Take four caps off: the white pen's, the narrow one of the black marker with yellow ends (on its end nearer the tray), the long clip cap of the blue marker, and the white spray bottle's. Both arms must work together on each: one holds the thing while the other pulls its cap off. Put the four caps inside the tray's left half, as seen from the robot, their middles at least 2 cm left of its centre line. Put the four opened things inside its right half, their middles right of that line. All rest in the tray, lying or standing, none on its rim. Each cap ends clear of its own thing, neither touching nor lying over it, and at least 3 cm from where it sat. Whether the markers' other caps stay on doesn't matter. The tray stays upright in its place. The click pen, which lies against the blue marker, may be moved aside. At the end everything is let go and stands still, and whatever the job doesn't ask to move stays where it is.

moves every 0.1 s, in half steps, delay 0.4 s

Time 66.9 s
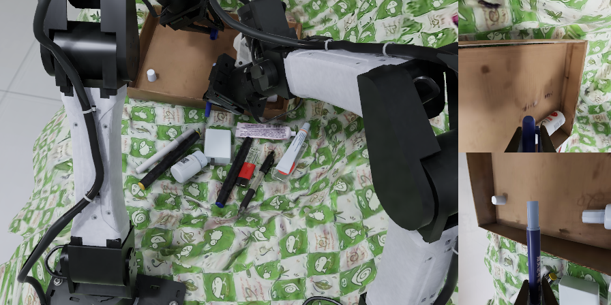C560 R493659367443575533577563492009 L497655404564576506576437484014

R585538609505506438500 L475548520508502550500
R568552592501506444500 L490552512500504534500
R554566554494506460500 L492554507495502521500
R540572528490506472500 L491550505492500514500
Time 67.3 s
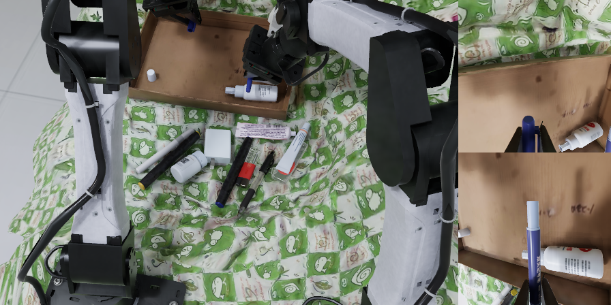C560 R512660382463588530590542486009 L485658411538591513592464483014

R531560508491504482500 L496538501496500508500
R524546506496504489500 L501528502
R519530506499504492500 L502516499
R517522504499504492500 L502514493
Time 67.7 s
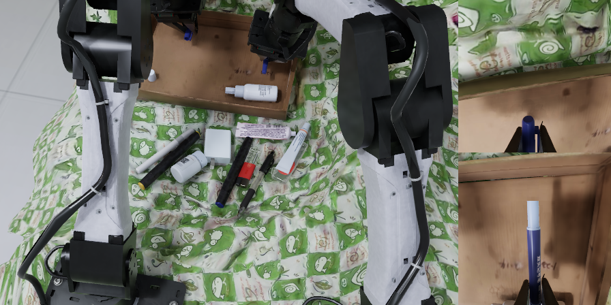C560 R519667395484594529597521485009 L483667413523597511596479482014

R519524499497504493500 L501514491
R517524500497504493500 L501514491
R517524500497504493514 L501514491497502503514
R517524500497504493513 L501514491497502503513
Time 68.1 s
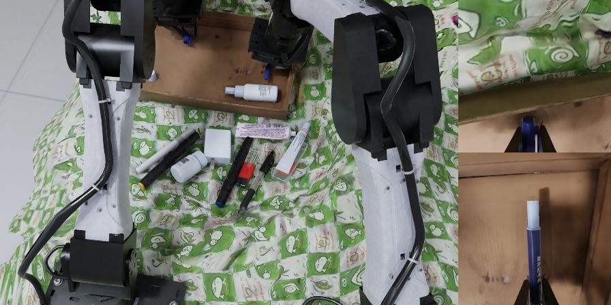C560 R520671396487595528597517485009 L483670414522597511596481482014

R517524500497504493507 L504512492497502503507
R517524500497504493500 L504514492
R517524500497502493500 L504512492
R515520499498502494500 L504512492
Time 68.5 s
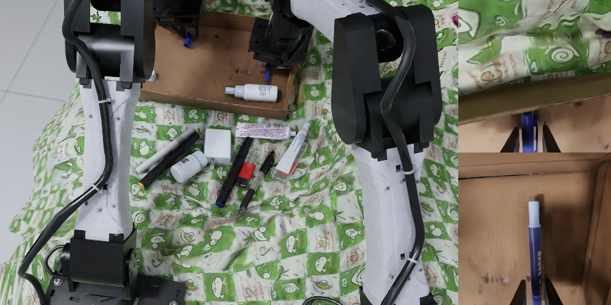C560 R521671396488595528597517485018 L483670414522597511596481482023

R510514498 L504510492
R510510498 L504510492
R509510497 L504510492
R509510497 L502510493
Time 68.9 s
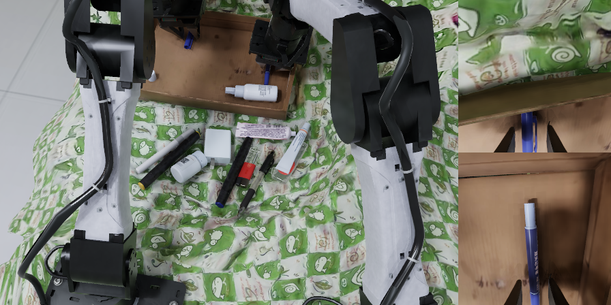C560 R521672396490596527598515484022 L483670414522597511596481482026

R509510497 L504510492
R509510497 L504510492
R509510497 L504510492
R509510497 L504510492
R509510497 L504510492
R509510497 L504510492
R509510495 L504510492
R507510495 L504510492
R507510495 L503506497
R507510495
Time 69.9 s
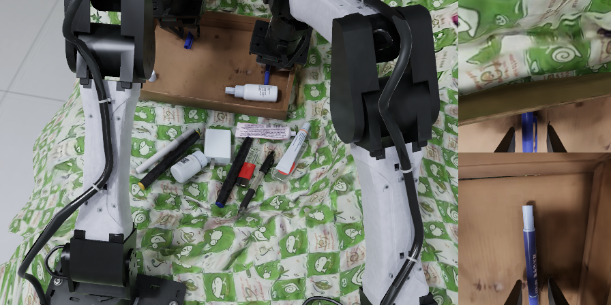C560 R522673396490596528598515484022 L483670414521597511596481482026

R507510495
R507510495
R507510495
R503506497
